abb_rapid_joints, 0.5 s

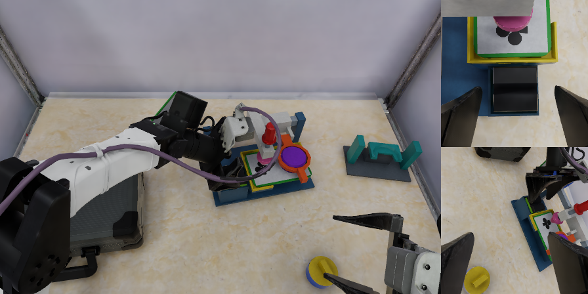R joints -7 33 44 -55 -68 -74, 165 -181 261, 37 89 -25, 84 -21 51, 82. L joints -31 119 92 -19 37 31, 406 -39 114, 14 -80 -58, -98 -20 3, 82. Camera 8 5 719, 61 -2 -79, -1 -100 2
T_ROB_R: MoveAbsJ [-7.3,33.0,44.5,-54.8,-68.4,-74.3], vmax, fine, tool0;
T_ROB_R: g_MoveTo 81.7;
T_ROB_L: MoveAbsJ [-30.9,119.4,92.0,-19.5,37.2,31.4], vmax, fine, tool0;
T_ROB_L: g_MoveTo 82.2;

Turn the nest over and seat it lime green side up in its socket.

T_ROB_R: MoveAbsJ [-7.3,33.0,44.5,-54.8,-68.1,-74.3], vmax, fine, tool0;
T_ROB_R: g_MoveTo 82.2;
T_ROB_L: MoveAbsJ [-30.7,119.6,87.8,-14.0,36.0,32.0], vmax, fine, tool0;
T_ROB_L: g_MoveTo 82.4;
